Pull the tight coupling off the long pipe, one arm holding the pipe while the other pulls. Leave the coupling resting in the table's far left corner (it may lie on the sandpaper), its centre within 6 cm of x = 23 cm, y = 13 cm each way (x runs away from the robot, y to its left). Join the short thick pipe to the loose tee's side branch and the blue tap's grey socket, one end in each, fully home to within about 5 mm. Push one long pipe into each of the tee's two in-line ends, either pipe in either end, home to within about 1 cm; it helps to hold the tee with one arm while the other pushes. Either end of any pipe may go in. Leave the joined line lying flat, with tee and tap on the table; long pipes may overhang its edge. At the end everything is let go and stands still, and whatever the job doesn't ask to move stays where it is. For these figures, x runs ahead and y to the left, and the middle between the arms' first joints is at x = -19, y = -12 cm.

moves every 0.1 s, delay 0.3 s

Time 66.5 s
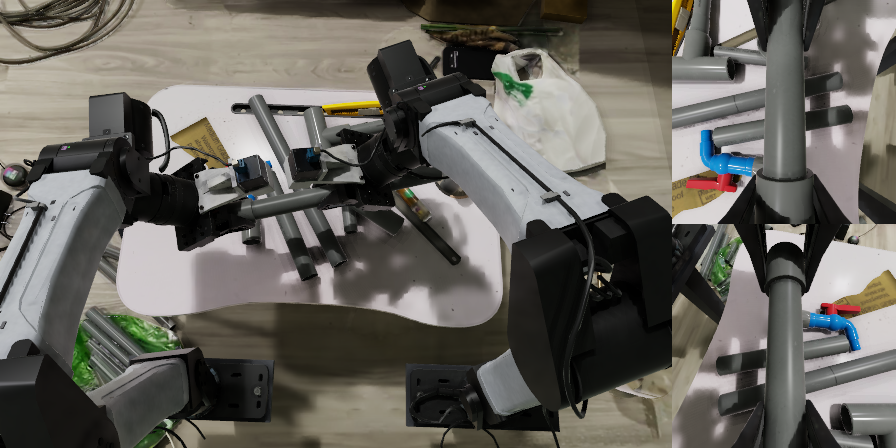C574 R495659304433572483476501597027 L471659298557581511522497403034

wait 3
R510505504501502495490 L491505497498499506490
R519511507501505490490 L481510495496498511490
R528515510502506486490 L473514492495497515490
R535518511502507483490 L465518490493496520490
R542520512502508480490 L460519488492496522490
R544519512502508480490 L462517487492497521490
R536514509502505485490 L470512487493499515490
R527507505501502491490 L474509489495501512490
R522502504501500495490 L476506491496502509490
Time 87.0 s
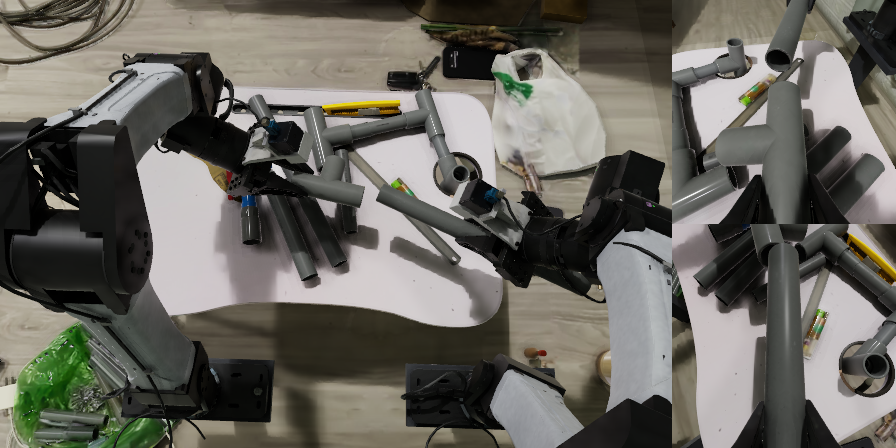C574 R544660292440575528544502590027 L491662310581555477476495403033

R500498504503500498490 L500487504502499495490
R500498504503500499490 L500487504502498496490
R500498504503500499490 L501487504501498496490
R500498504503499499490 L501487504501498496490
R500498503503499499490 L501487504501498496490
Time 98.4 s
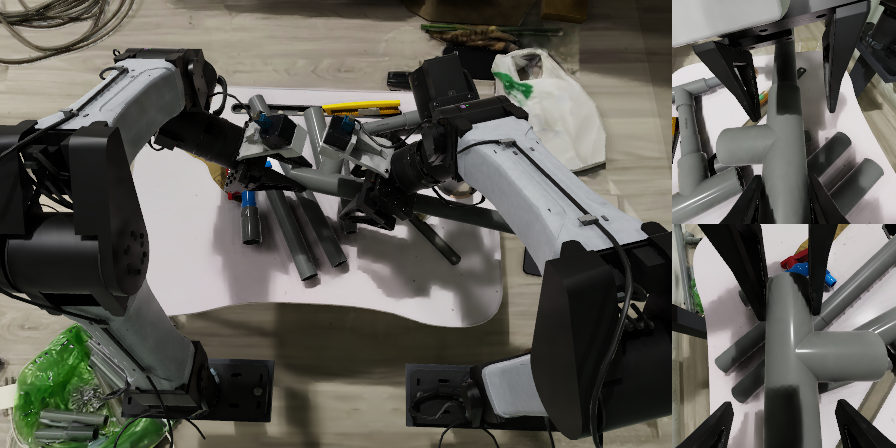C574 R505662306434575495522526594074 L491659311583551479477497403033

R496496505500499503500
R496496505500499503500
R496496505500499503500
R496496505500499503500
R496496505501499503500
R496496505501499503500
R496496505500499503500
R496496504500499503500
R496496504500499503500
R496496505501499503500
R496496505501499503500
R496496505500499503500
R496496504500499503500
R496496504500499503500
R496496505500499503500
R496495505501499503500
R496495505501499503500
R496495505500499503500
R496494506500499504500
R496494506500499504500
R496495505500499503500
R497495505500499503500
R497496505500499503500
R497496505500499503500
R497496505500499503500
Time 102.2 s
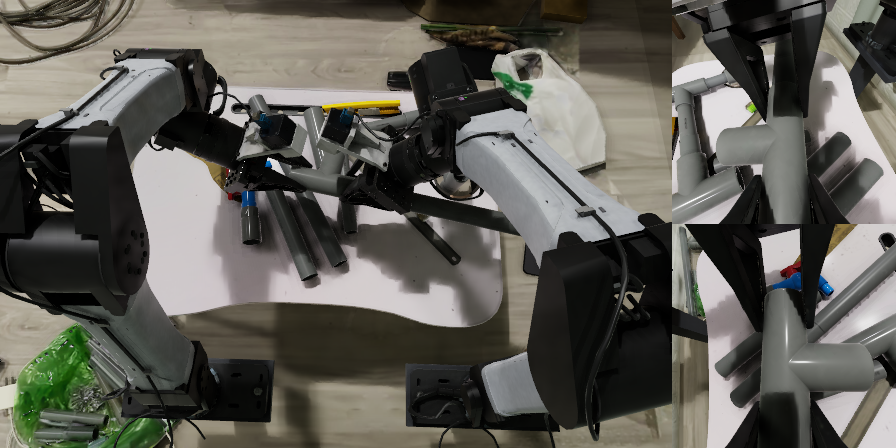C574 R504661307432573494521526594032 L491659311583551479477497403033

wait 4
L500500500500500500520
L500500500500500500520
L500500500500500500518
hold
L499502499
L499502499
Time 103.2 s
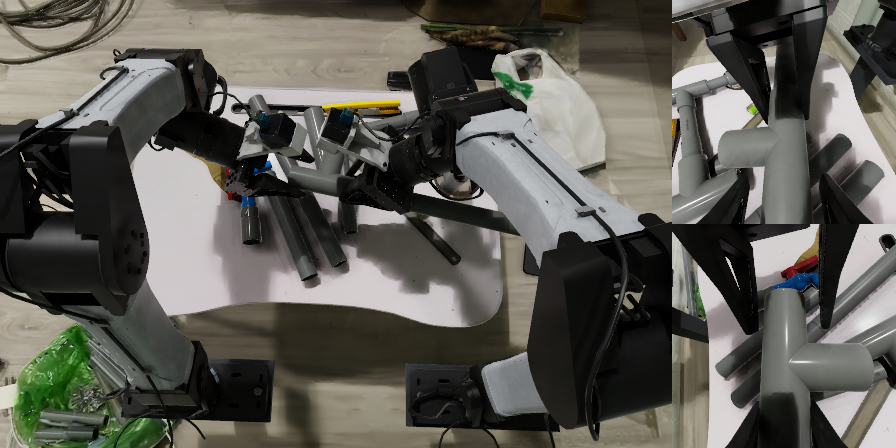C574 R504661307432573494520527594032 L492658311584550479478498403051

L483493503500499502500
L467483506499498503500
R511501496503498499490 L466482503494487507500
R522502491506496499490 L470488494486477511500
R536503484509494498490 L483496484481471515500
R543501478512492498490 L489497487481466517500
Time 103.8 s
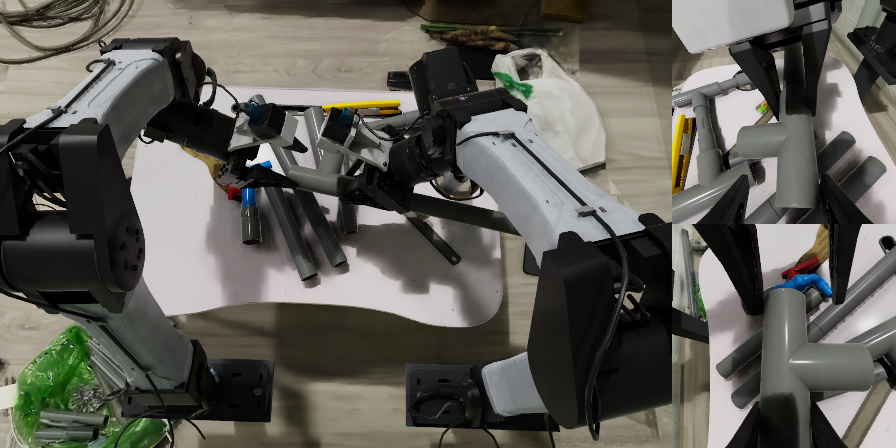C574 R504660308431573494520526594032 L488655315585550484481500402051

R546499477515489498490 L491501494481462518500
R546500476516488497490 L492507498480459518500
R540501476514488497490 L494510500479458518486
R533502476511488496490 L493511502480457519486
R523501480508489496490 L491510503481455519492
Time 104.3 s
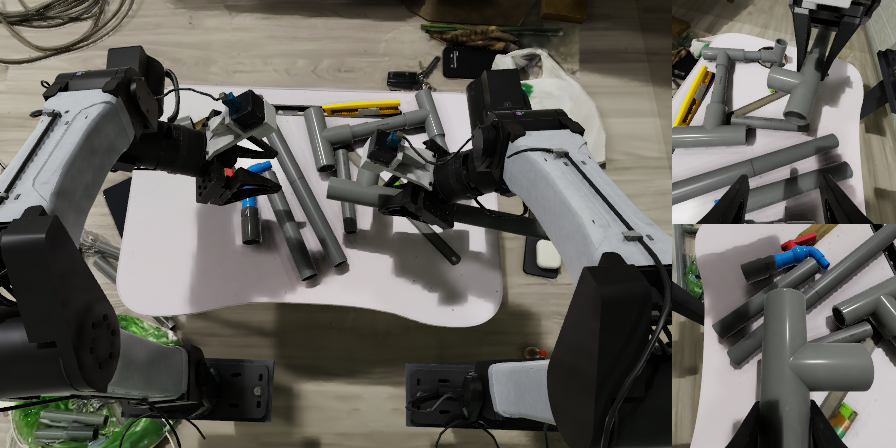C574 R520662303432573500517515597032 L482651310580560503518481404051

R517502483506491496490 L489510503482454519500
R510502485503493497490 L488511503482453519500
R506502487501495497490 L487511503483452520500
R503501490499496497490 L485512502483451520500
R502501491499498497490 L483512502484451520500
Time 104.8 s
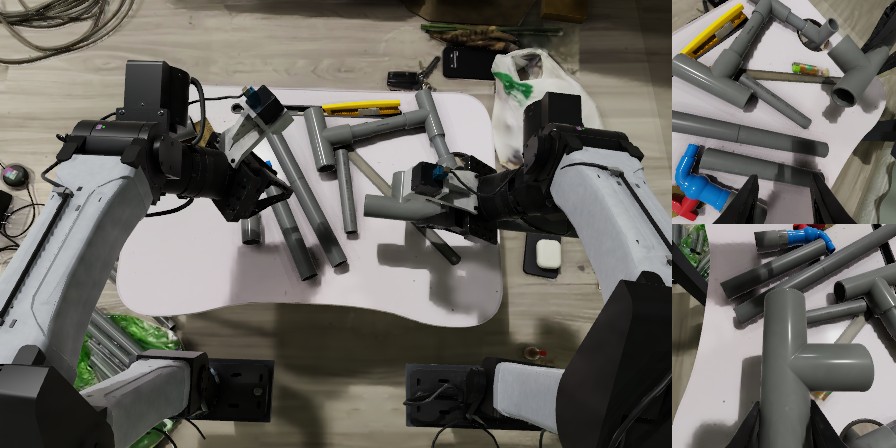C574 R531662299432574505508502600032 L484652306561577516561466429038

R502501491498499497490 L482511501485450521500
R502502492498499497490 L482509502487451521500
R502502492498499497490 L483514503487451521500
R502502492498499497490 L482521501487451522500
R502502492498500497490 L482523500489456520500
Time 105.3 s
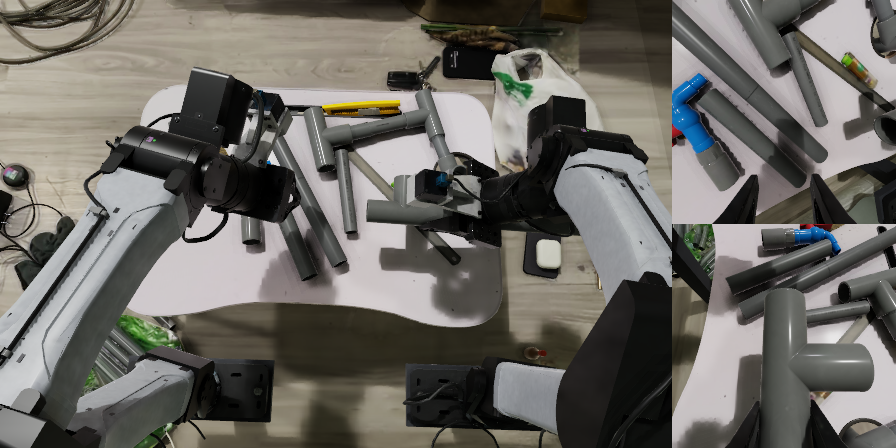C574 R531662298432574504505500600032 L485656303534593517592471475038

R502501492498500497490 L483521501492461519500
R502501493498500497490 L483514503496470515500
R501501494498500497490 L485508505499477513500
R501501494498500498490 L487503506502485510500
R501501494498500498490 L488499506504490509500
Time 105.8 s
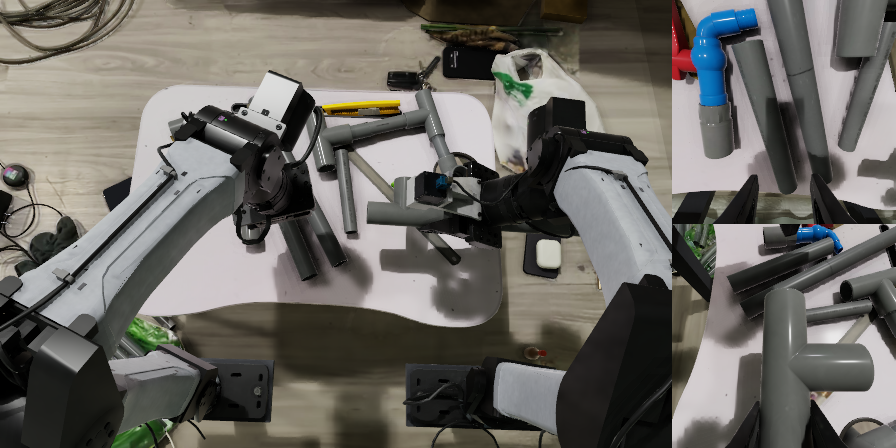C574 R531662298433574504505499600032 L484665301508600505597491523038

R501500494 L489498506504494508500
R501500494 L489498506504496507500
R501500494 L490498506504497507500
R501500494 L490498506504498507500
R501500495 L490498506504498507500
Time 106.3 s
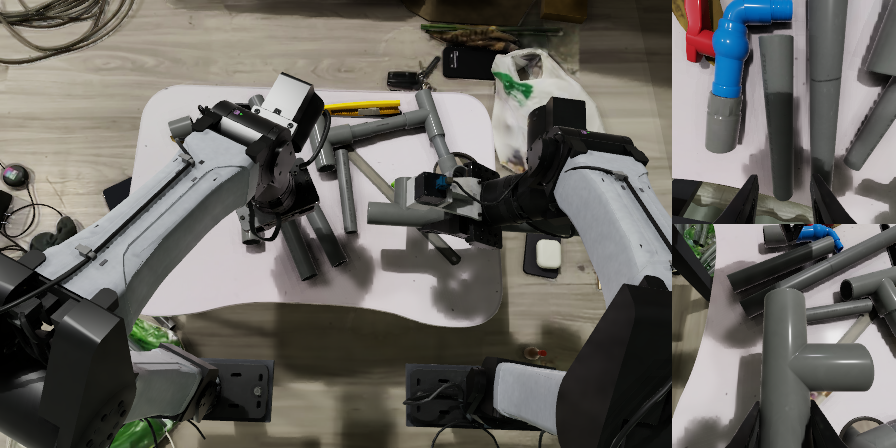C574 R532662298433574504505499600032 L484667301503600503593496537038

R501501495 L490498506504498507500
R500501496 L490498506504498507500
R500502497 L490499506504498507500
R500501498 L490499505504498507500
R500501498 L490499505504498507500
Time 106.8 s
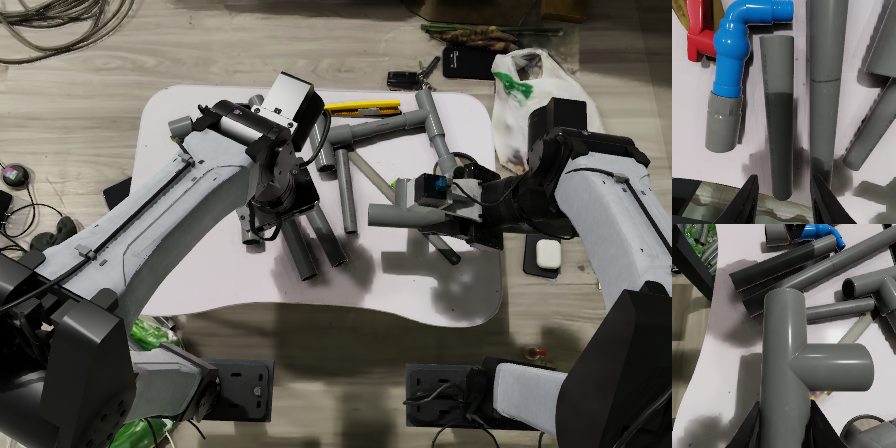C574 R532662297434575503505500600032 L484667301503600503592496538038

R500501498 L490499506504498507500
R500501498 L490499506504499507500
R500501498 L489499506504499507500
R500501498 L489498506504499507500
R499501498 L490498506504499507500
L490498506504499507500
L489499506504499507500
L489499506504499507500
L489499505504499507500
L489499506504499507500
L490499506504499507500
L490499506504499507500
L489499506504499507500
L489499506504499507500
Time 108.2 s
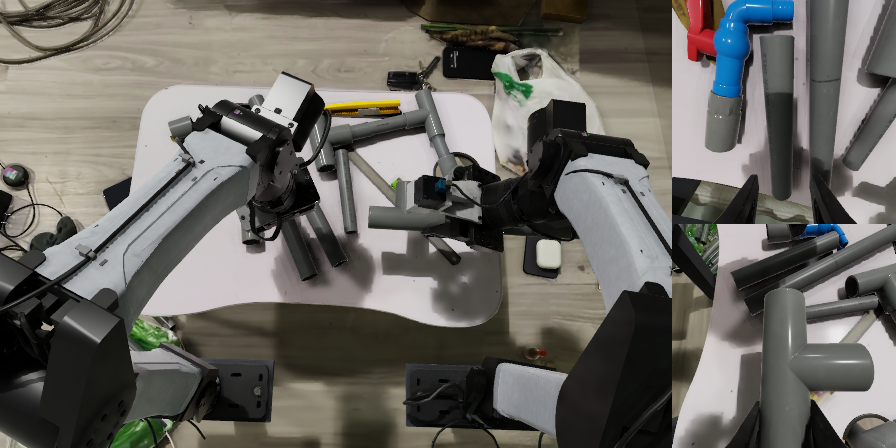C574 R532662296434575503505501600032 L484667301503600503592496538038

L490499506504499507500
L489499506504499507500
L489499505504499507500
L489506507504498507500
L489513508505498507500
L489519509505498507500
L489523509505497507500
L489520509505497507500
L489516510505497507500
L489510509505498507500
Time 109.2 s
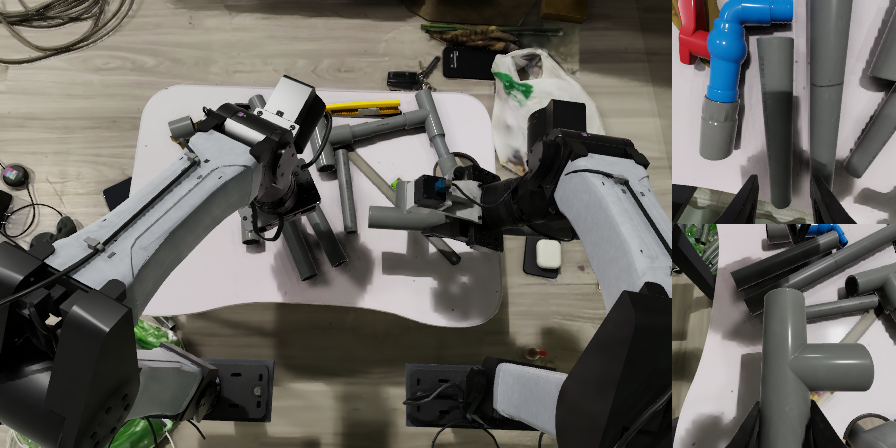C574 R532662296434575503505501600032 L484669302503600503592496538038

L488506507505498507500
L488504505505498507500
L487504504504498507500
L487504503504498507500
L487504503504498507500
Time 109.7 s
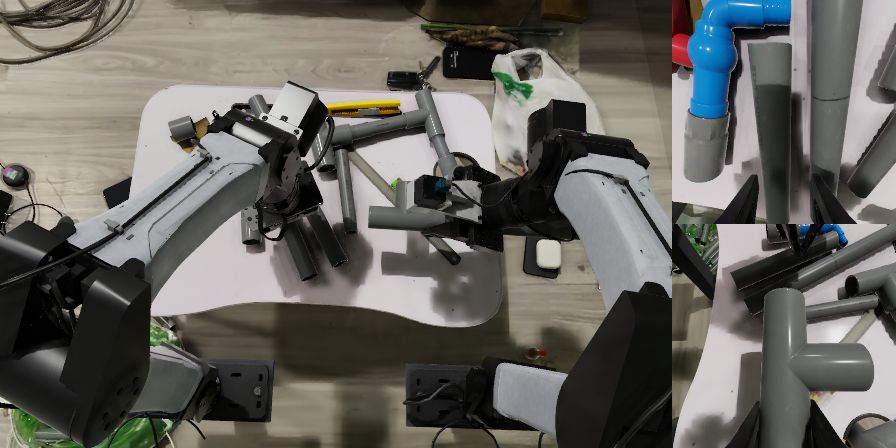C574 R532662296434575503505501600032 L484674303502600503592496539038

L488504503504498507500
L487503503504498507500
L487503503504498507500
L487503503504498507500
L487503503504498507500
L487503503504498507500
L489502504503498506500
L491500504504498505500
L491500504504498505500
L491500504503499505500
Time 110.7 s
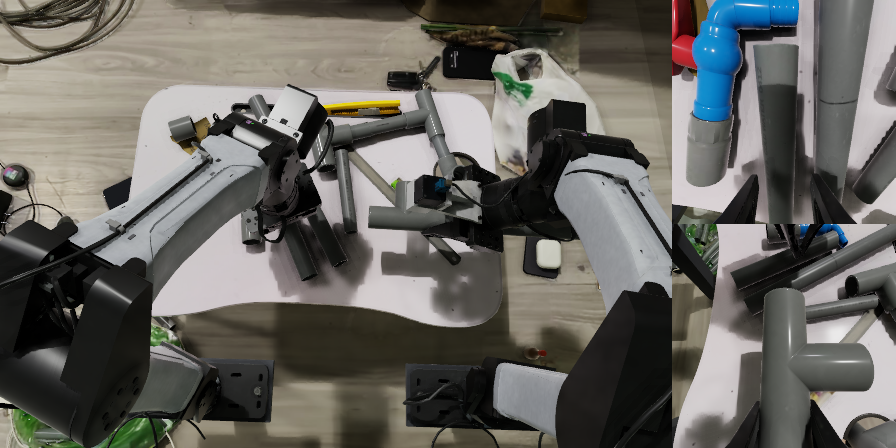C574 R532662296434575503505501600032 L483675303501600504592498539038

L491500504503499505500
L491500504503499505500
L492500503503499505500
L491500503503499505500
L491500503503499505500
L491500504503499505500
L491500504503499505500
L491500503503499505500
L492500503503499505500
L492500503503499505500
L491500503503499505500
L491500504503499505500
L491500504503499505500
L491508504503499505500
L490515504503499505500
L489522504503499505500
L489524505503499505500
L490519507504499505500
L491513509504499504500
L491508508504499504500
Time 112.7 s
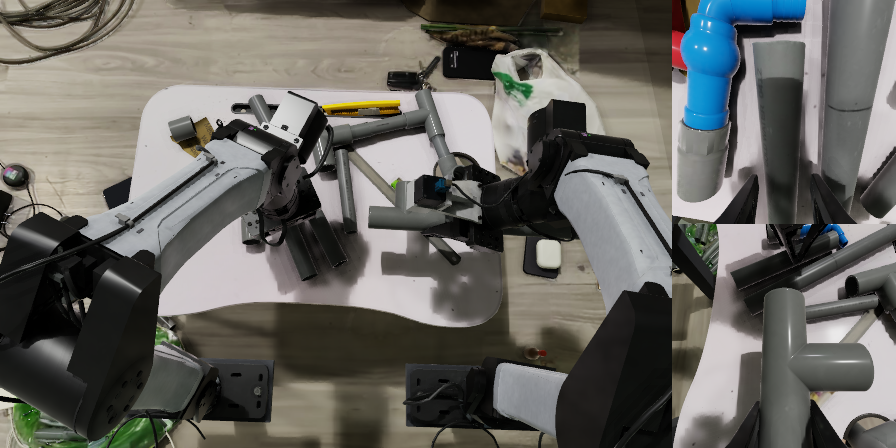C574 R532662296434575503505501600032 L483679302500600504592498539038

L490505507504499505500
L490504504503499505500
L490503503503499505500
L489503503502499505500
L489503502502499505500
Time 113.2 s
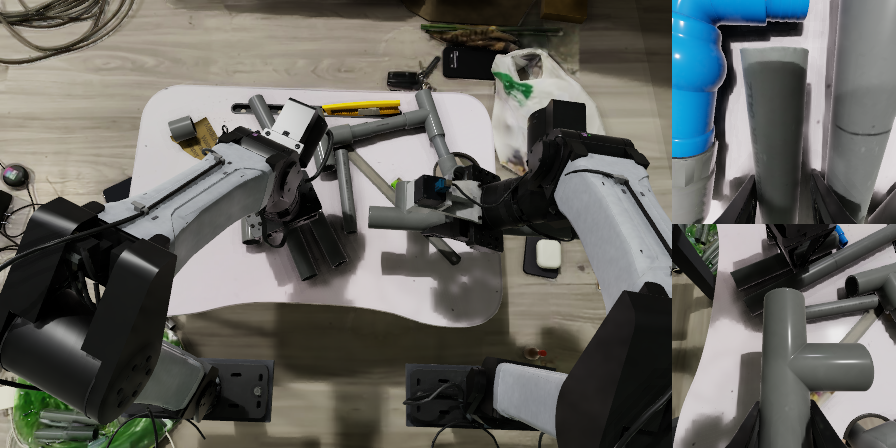C574 R532662296434575503505501600032 L483682303501600505592497540038

L489503502502499505500
L489503502502499505500
L489503502502499505500
L489503503502499505500
L490503503502499505500
L491502502502500505500
L492502502502500504500
L493502502502500504500
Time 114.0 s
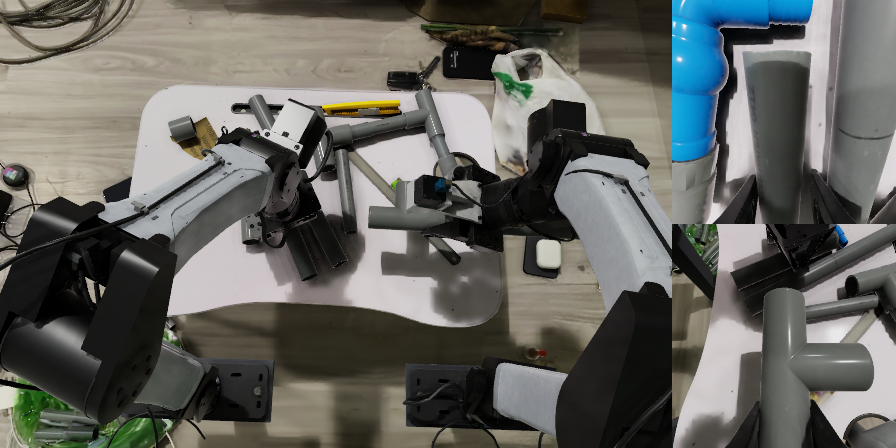C574 R532662296434575503505501600032 L483683303500600505592497540038

L493502502501500504500
L493501502501500504500
L493501502501500504500
L493501502502500504500
L494501502502500504500
L494501502501500503500
L494501502501500503500
L494501502501500503500
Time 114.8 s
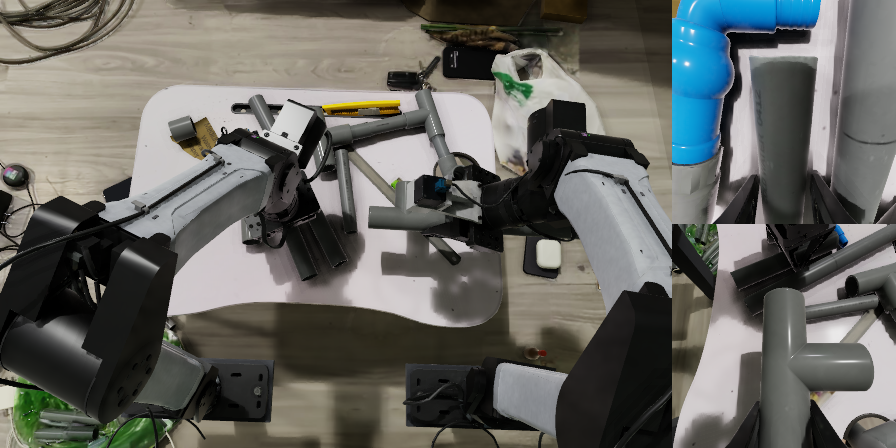C574 R532662296434575503505501600032 L482683304499600506592498540038

L494501502501500503500
L494501502501500503500
L494501502501500503500
L495501501501500503500
L496501501
L497500500
L498501500
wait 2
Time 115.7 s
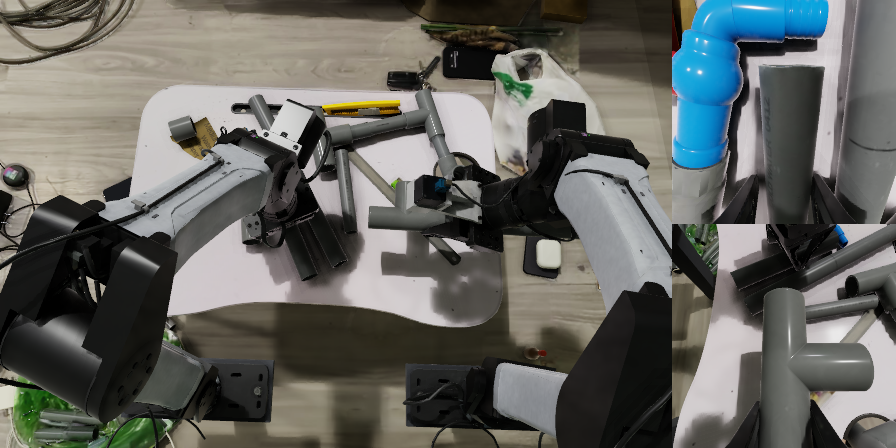C574 R532662296434575503505501600032 L481683304497600507591500540038

L499500500500500501462
L499500500500500501462
L499501499500500501474
L499500499500500501474
L499500499500500501474
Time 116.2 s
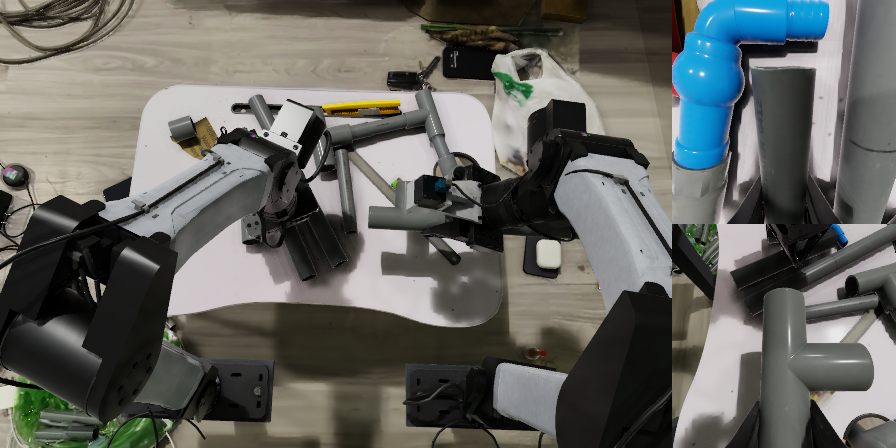C574 R532662296434575503505501600032 L481683304497600507591500540026

R501500498 L499484502
R501500496 L499468504
R501500494 L506453518501502500490
R501500493 L513442531502504499490
R501500494 L522450544501507499490
R501500495 L526466546498510501490
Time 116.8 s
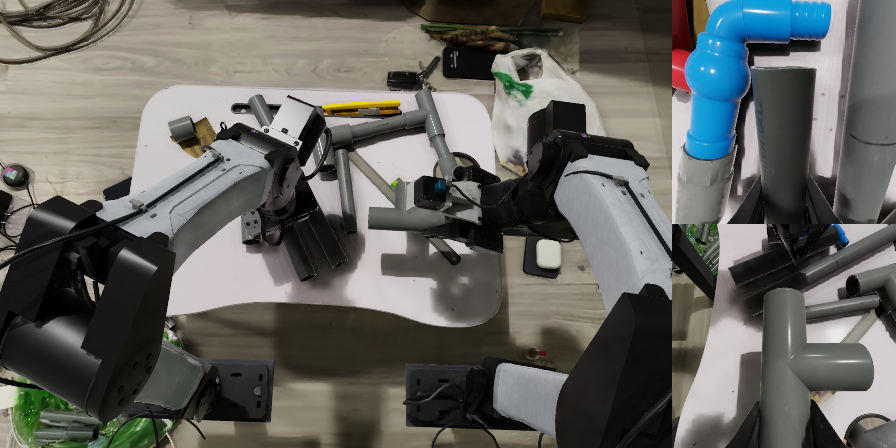C574 R532662296434575503505501600032 L481680305496600505592502540026

R501500496 L528483546494512502490
R501500497 L529488544493513502490
R501500498 L535484544495513501490
R501500498 L540482543496512500490
R502500498 L550488529496509500490
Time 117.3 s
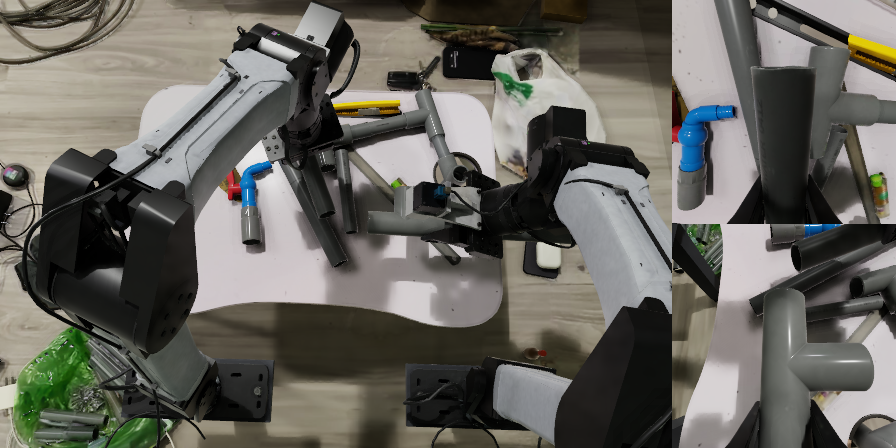C574 R532662294435576503505501600032 L491665327498600510595499532026

R502500498 L559496514495508501490
R502500498 L560502494493505501490
R501500498 L556503483493502501490
R501500498 L535500474494499501490
R501500498 L518497471495497501490
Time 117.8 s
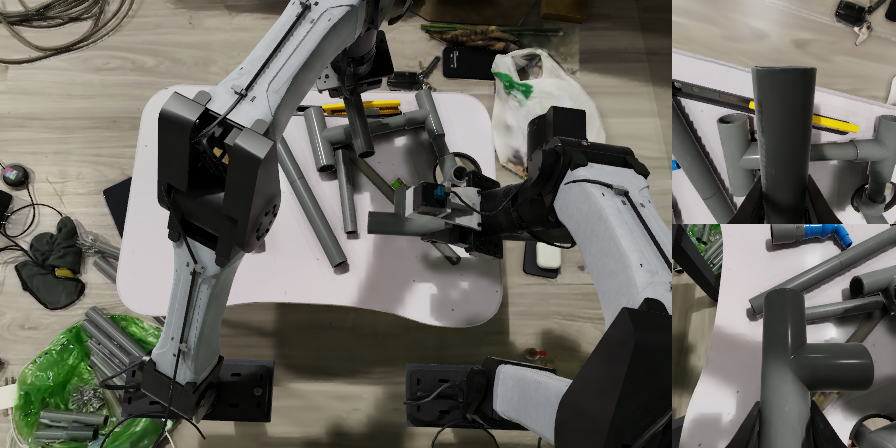C574 R532662294435576503505500600032 L510662347500599511598498520026

R501500498 L507495474495496501490
R501500498 L505488482499496499490
R501500498 L506478492502497497490
R501500498 L505478494503498496490
R501500498 L505478498503498496490
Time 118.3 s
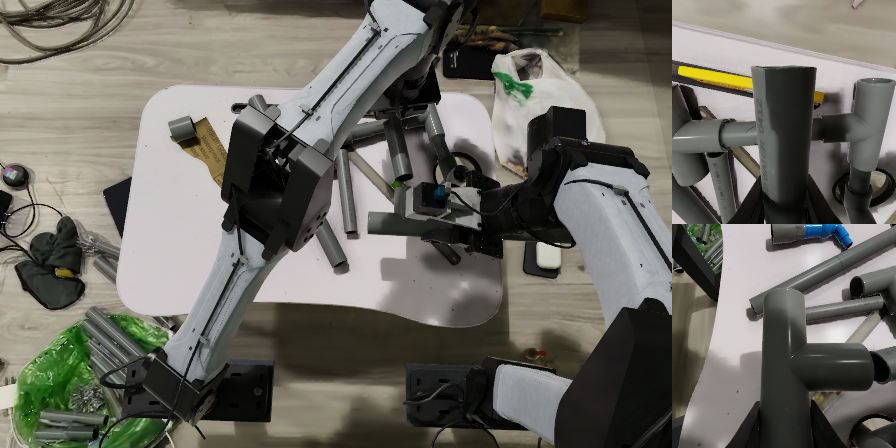C574 R532662294435576503505500600032 L523669340495600503598504517026

L505478498503498496490
L506478498504498496490
L506478498503498496490
L506478498503499496490
L505478498503499496490
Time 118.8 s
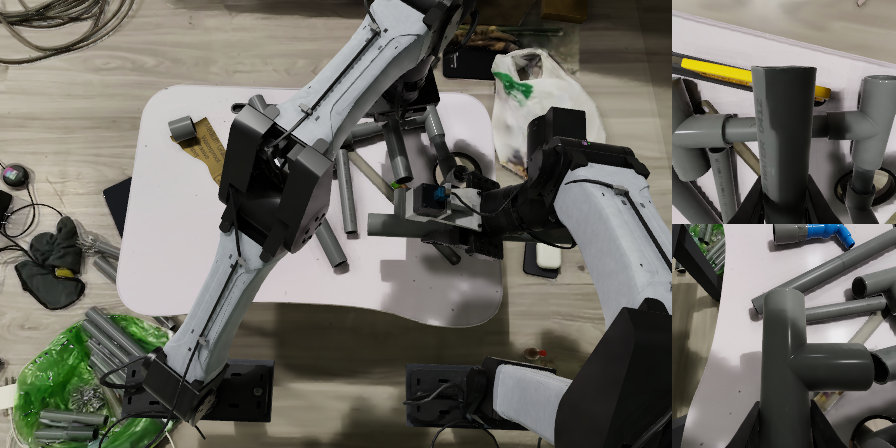C574 R532662294434575502505501600032 L522668339495600502598505518026

L506478498503499496490
L506478498503499496490
L506478498503499496490
L505478498503499496490
L506478498503499496490
L505479498503499496490
L505481498503499496490
L505483498503499497490
L505484498502499497490
L505487497502499497490
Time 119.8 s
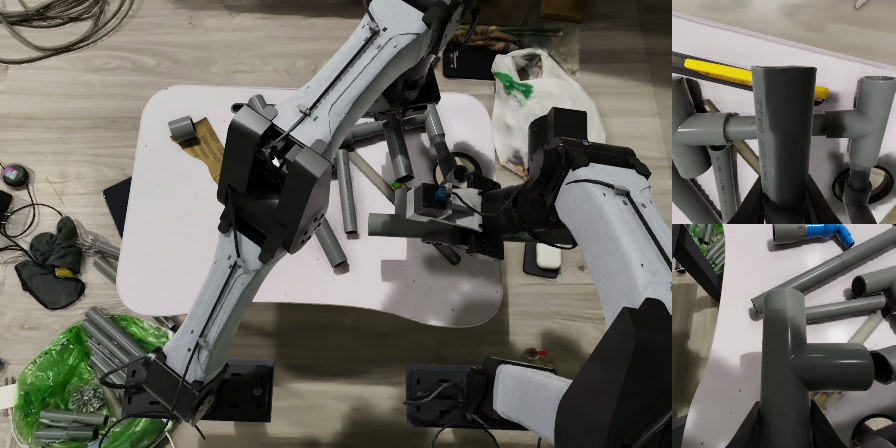C574 R532662294434575502505501600032 L522667339495600503598504519026

L505487497502499497490
L504487497502499497490
L505487497502500497490
L505487498502500497490
L505488498502500497490
L505488498502500497490
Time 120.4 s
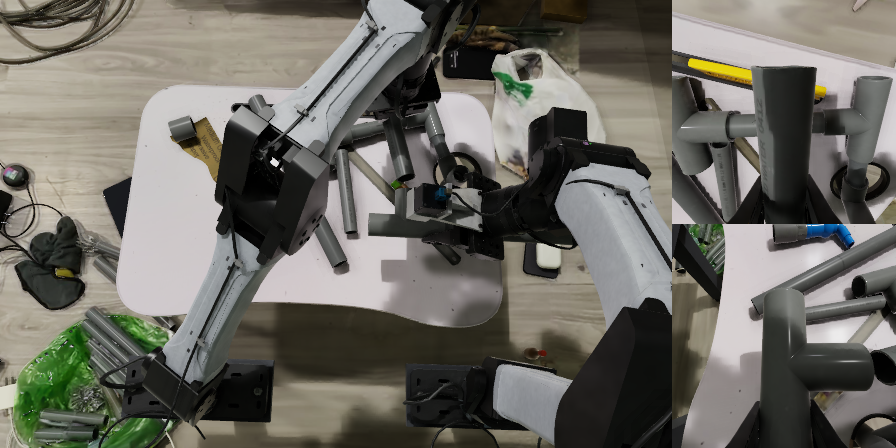C574 R532662294434575502505501600032 L522666339496600504598503519026

L505488498502500497490
L505488498502500497490
L505488498502500497490
L505489498
L504493498
L503499499
L502503499
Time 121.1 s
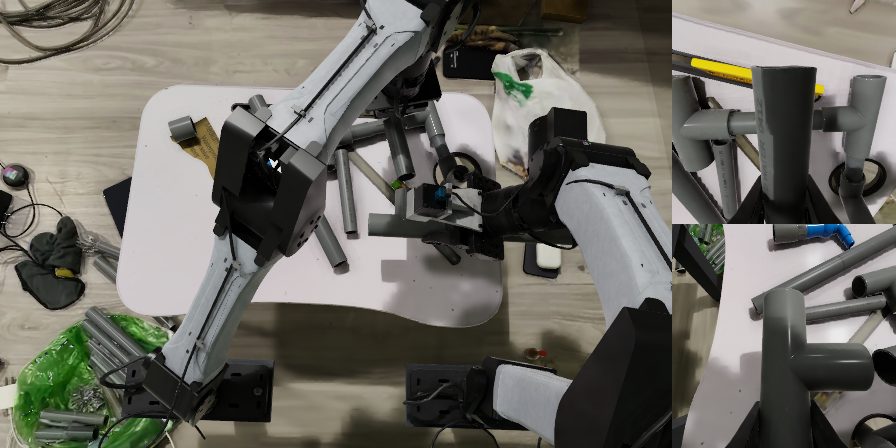C574 R532662294434575502505501600032 L522664339497600505598502519026

L501503499
L501503499
L501503492
L500502484
L501501483
L504497489
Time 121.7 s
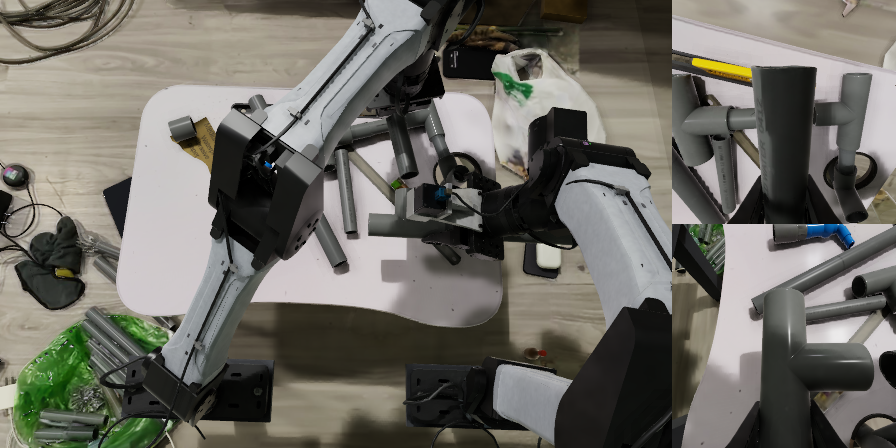C574 R532662294434575502505501600032 L523662338498600506598500519026

L505497498
L502501500
L501503501
L501503500
L501502500
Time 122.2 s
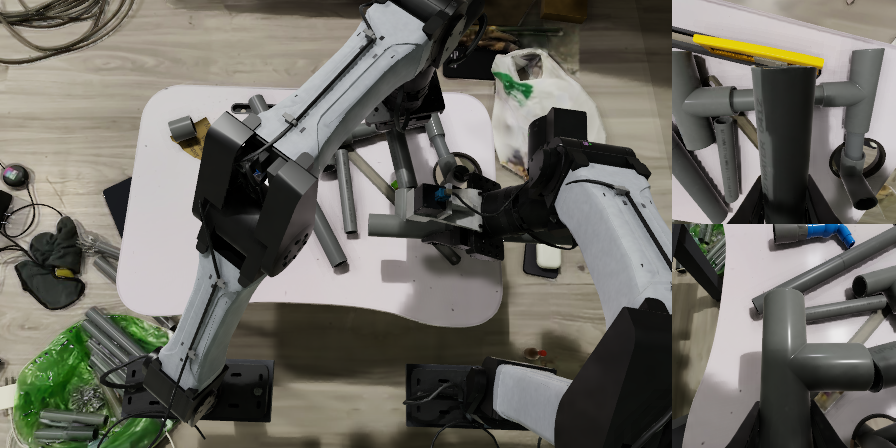C574 R532662294434575502505501600032 L523662333498600506598501519026

L500502500
L500502500
L500502500
L500502500
L500502500
L500502500
L500502500
L500502500
L500502500
L500502500
L500502500
L500502500
L500502500
L500502500
L500502500
L500502500
L500502500
L500502500
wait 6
L497502498
L494502496
L491501495
R499499502 L489495496
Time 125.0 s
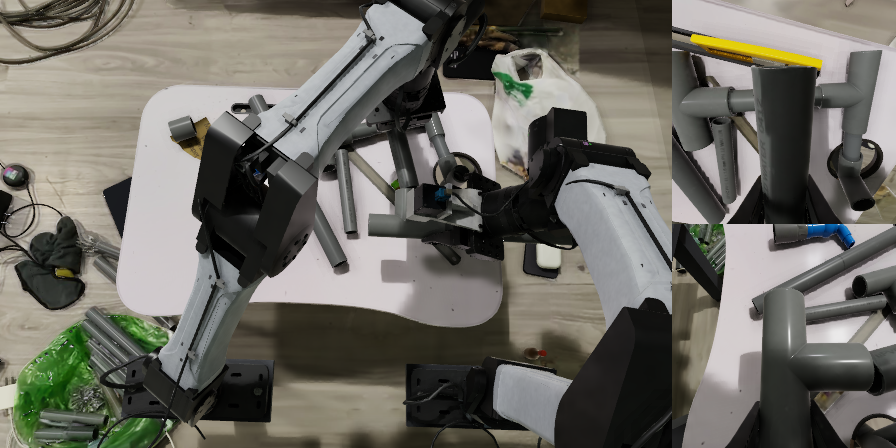C574 R532662294434575502505501600032 L523662333499600506598500520026

R499498504 L492490496
R499498505 L493489496
R500498509504500501490 L495491491496505502490
R501497513506501501490 L497493485493508502490
R501496518508501500490 L499494480490511502490
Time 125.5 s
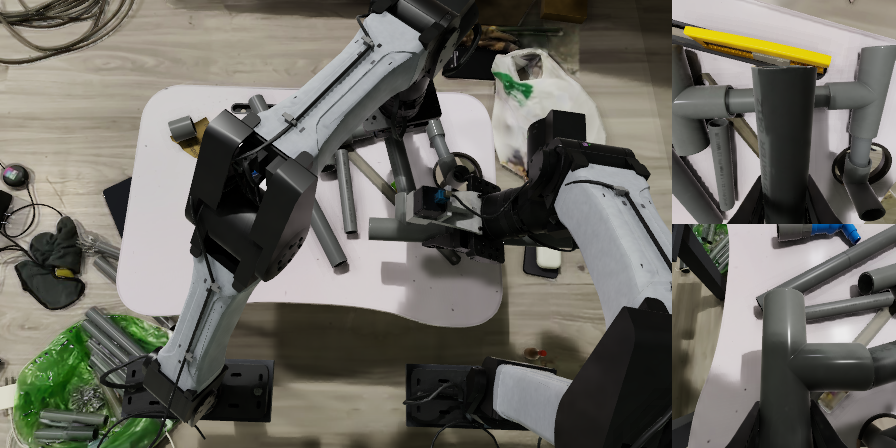C574 R532663292435576501505503600032 L522665332499600506598500520026

R502495521510502500490 L499497475488512503490
R502494524511502501490 L498502471485513504490
R503494526511502500490 L499506467482514505490
R504494525510502500490 L501506465483514505490
R504494526511502500490 L502505462483514505490
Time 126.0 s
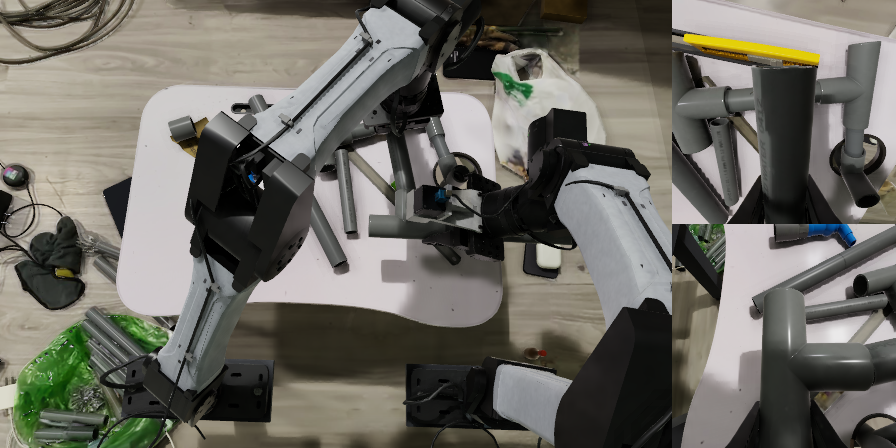C574 R532663294435576503504500600032 L523662332501600506599499515026

R504493526511502500490 L502505460483515505490
R504493528512502500490 L503505458483515505490
R504493528512502500490 L502505455483513505490
R504493528512502500490 L501505453483512505490
R504493529512502499490 L499504451484509506490
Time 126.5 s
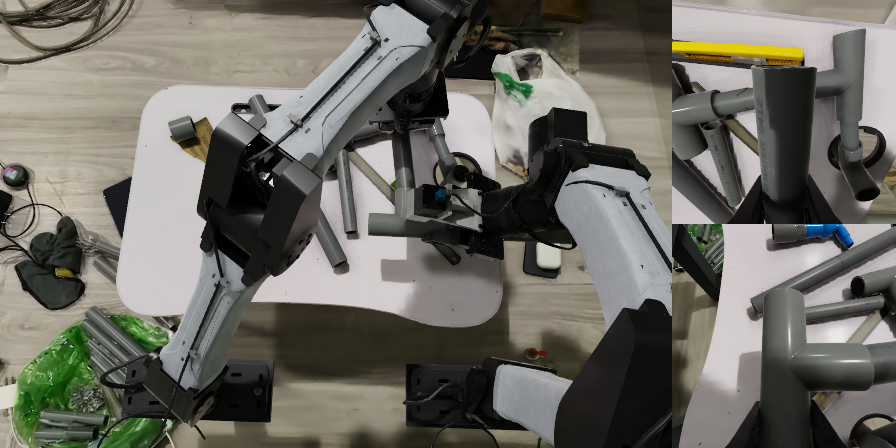C574 R532662294434575503505500600032 L525663332501600504600499505026

R504493529513502499490 L497504450485508506490
R504493531514502500490 L496503452485506505490
R503491534516502501490 L494499454486505505490
R502491536517502502490 L492498455488505505490
R502491537517502502490 L492498455487505505490
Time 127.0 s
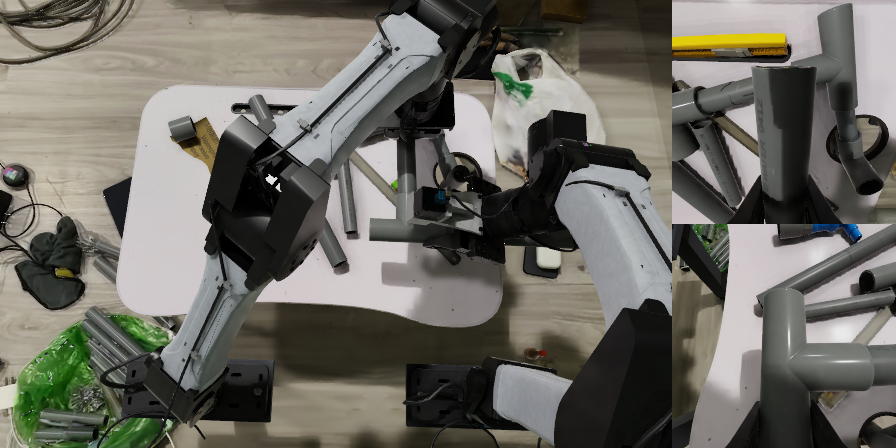C574 R532663292436577500505504600032 L528664329501600503600499498026

R502491537517502502490 L492498454488505506490
R503491537517502501490 L491498455489504506490
R502491537517502501490 L491498456488504506490
R502491537517502501490 L491498460488503506490
R502491535517502501490 L490499465488503506490
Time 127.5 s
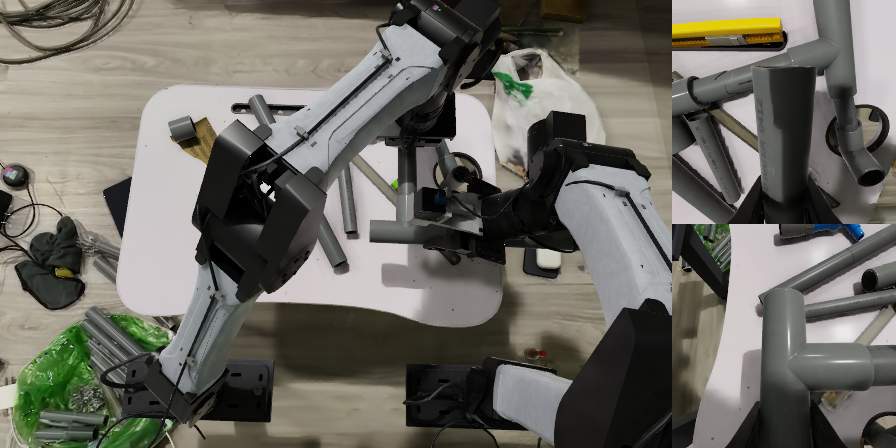C574 R532663292436577500505504600032 L528664326501600505600499496026

R502491535516502501490 L490499466488502505490
R502491535516502501490 L490499466488502505490
R502491534516502501490 L490499467487502506490
R502491534516502501490 L490499467487502506490
R502491534516501501490 L490499467488502506490
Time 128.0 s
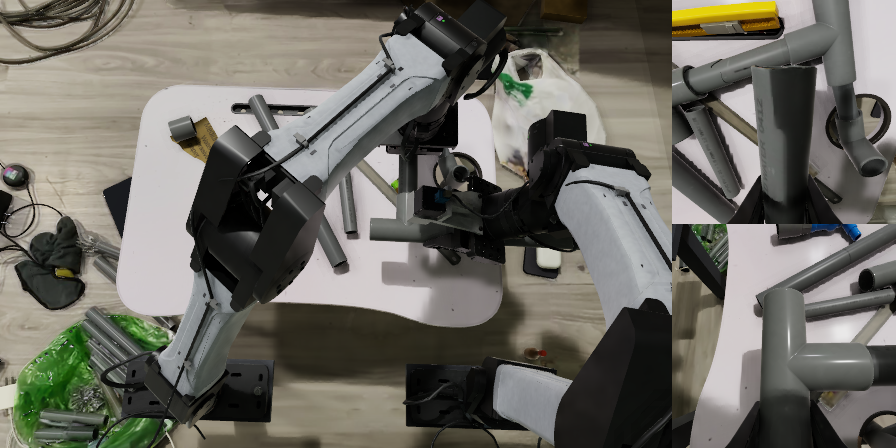C574 R532663292436577501505504600032 L528663324501600505600499495026

R502491534516501501490 L490499467487502506490
R502491534516501501490 L490499468487502506490
R502491534516501501490 L490499468487502506490
R502491533516501501490 L490499468488502506490
R502490535517501501490 L489499466490503506490
R502489536518502502490 L489499464492503507490
R502489536517502502490 L488499464492503507490
R502489536517502502490 L489500465490503507490
R502489535516503502490 L489502464489503508490
R502489534515503502490 L489502463488504508490
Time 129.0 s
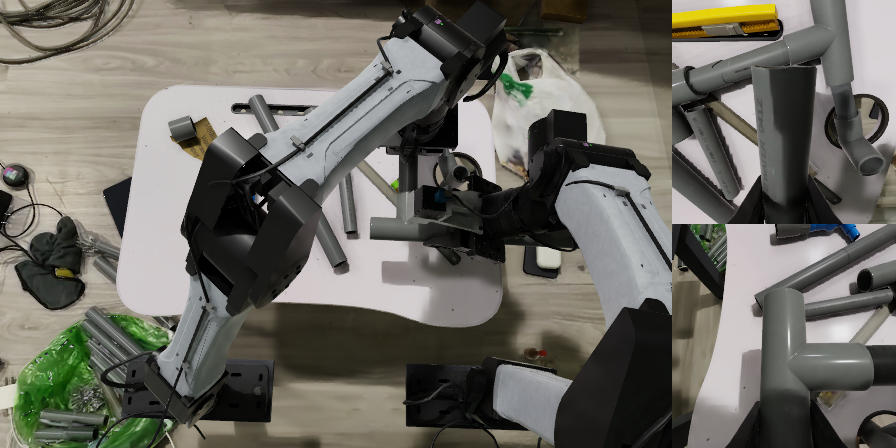C574 R532663293436577501505503600032 L528663324502600508600499495026

R501489534515503502490 L489502463488504508490
R501489534515503502490 L489503463488504508490
R502489534515503502490 L489503463488504508490
R501489534515503502490 L489503463487504508490
R499493516507502502490 L493501483493502505524
R497497499499500502490 L496499504498500503524
R497497499 L495487492495501504521
